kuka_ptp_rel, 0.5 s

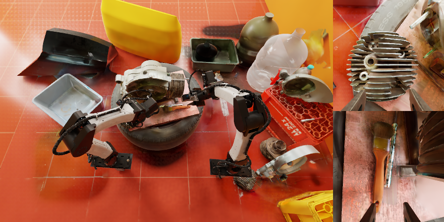R joints 20 109 70 -31 -35 -86, 351 -83 286, 7 63 -77, 92 27 30, 35. L joints -44 81 48 -55 -33 -100, 226 222 310, 40 37 -84, 81 -57 14, 56. Camera -177 8 1176, 46 3 -89, 7 -100 0

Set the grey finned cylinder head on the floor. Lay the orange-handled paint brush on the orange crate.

R: PTP_REL {A1 0.21, A2 0.00, A3 -0.54, A4 1.18, A5 0.11, A6 0.61}
R: GRIP(36.8)
L: PTP_REL {A1 -0.27, A2 0.13, A3 -0.08, A4 0.02, A5 -0.40, A6 0.01}
L: GRIP(56.5)
